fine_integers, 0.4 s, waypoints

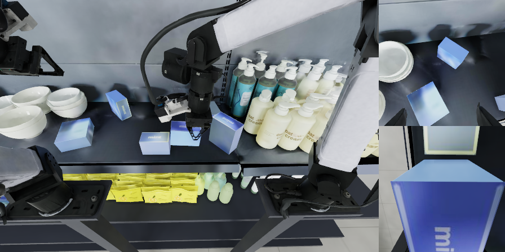R 171 -25 82, -1 8 -100, 100 2 -1, 39. L 224 356 243, 68 -20 -71, -19 -98 8, 71. Camera -165 3 404, 75 -2 -66, -2 -100 1
17061,-2531,8228,-21539,-21942,-715,3910,22386,35586,24298,27632,-2232,11192,7091

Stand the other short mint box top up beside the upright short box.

17368,-4037,6053,-22186,-22283,120,3456,21556,37265,24133,28349,-876,10748,7200
